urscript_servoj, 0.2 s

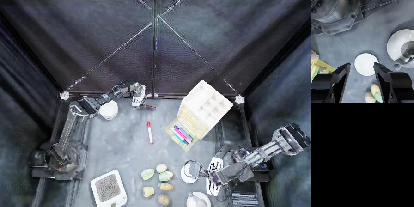R joints 26 -23 32 -3 89 43, -82 -284 193, 11 -10 -99, -96 26 -13, 42. L joints 47 41 -21 -16 68 -116, 351 53 42, -13 -23 -96, -97 22 8, 11. Camera -171 4 1134, 44 -2 -90, 2 -100 3
servoj([0.4605, -0.4019, 0.5536, -0.0556, 1.5504, 0.7522]) # right
rq_move(85) # right
servoj([0.8229, 0.7099, -0.3740, -0.2822, 1.1785, -2.0241]) # left
rq_move(210) # left

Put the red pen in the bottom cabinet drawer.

rq_move(83) # right
servoj([0.8167, 0.6853, -0.4924, -0.2956, 1.3290, -2.0785]) # left
rq_move(255) # left
